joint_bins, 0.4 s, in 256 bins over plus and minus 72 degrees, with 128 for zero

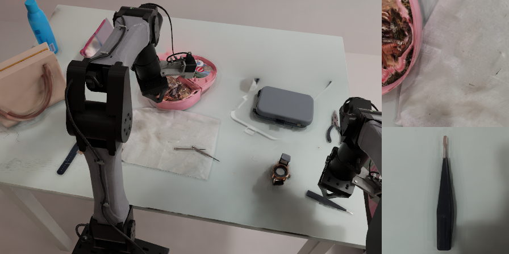R joints 6 91 63 -61 1 107, 267 -198 70, -1 -1 -100, -98 18 1, 36. L joints 8 109 96 -73 7 64, 371 267 124, 7 -11 -99, -82 -57 0, 21. Camera -188 -3 843, 55 18 -81, 30 -95 -1

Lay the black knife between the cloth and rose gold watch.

128 130 123 135 128 129 97 128 128 128 128 128 128 57
